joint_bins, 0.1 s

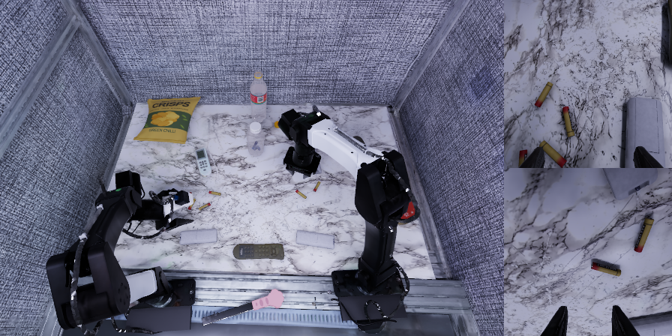R joints 26 114 95 -73 0 53, 332 -139 104, -2 -2 -100, -44 -90 3, 34. L joints 12 76 40 -49 46 94, 224 229 101, 21 -70 -69, -98 -15 -14, 65. Camera -100 20 882, 51 0 -86, -5 -100 -3

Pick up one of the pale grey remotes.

127 131 130 128 128 136 93 129 135 123 139 127 133 175
